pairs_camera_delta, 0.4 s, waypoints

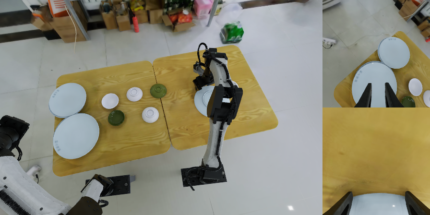R 246 -125 902, 0 38 93, 89 -42 17, 80. L -494 66 520, -46 -19 87, 52 -85 10, 20. Camera 802, 0 -38 -93

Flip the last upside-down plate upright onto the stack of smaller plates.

R: position x=+18 y=+50 z=-21 rotation rx=-0.7 ry=-3.7 rz=-8.4 grip=+1 | L: position x=+0 y=+0 z=+0 rotation rx=+0.0 ry=+0.2 rz=+0.2 grip=+1
